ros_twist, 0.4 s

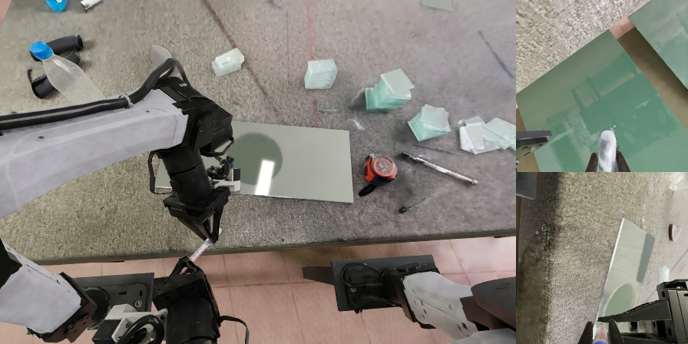R 61 98 141, 66 26 -70, 69 16 71, 10. L 112 64 110, -69 -18 -70, -28 -82 49, 12. Camera 57 -6 571, 35 -5 -93, -6 -100 3

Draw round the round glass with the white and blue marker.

right_twist: {linear: {x: -0.028, y: 0.031, z: 0.023}, angular: {x: 0.04, y: 0.03, z: 0.00}}
right_gripper: {position: 0.000}
left_twist: {linear: {x: 0.036, y: -0.024, z: -0.016}, angular: {x: -0.07, y: -0.08, z: 0.01}}
left_gripper: {position: 0.000}
